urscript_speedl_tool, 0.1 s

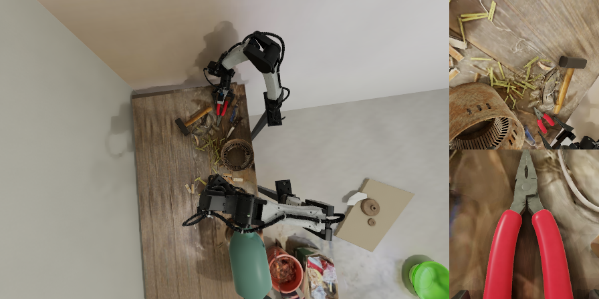R -15 945 403, -14 71 -69, -98 0 21, 81. L -42 687 -27, -39 85 35, -65 -52 55, 42. Camera 960, 0 99 14, 100 0 0

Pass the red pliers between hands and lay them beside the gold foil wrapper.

speedl(in_tool([0.000, 0.000, 0.000, 0.00, 0.00, 0.00]), a=5) # right
rq_move(50) # right
speedl(in_tool([0.000, 0.000, 0.000, 0.00, 0.00, 0.00]), a=5) # left
rq_move(136) # left
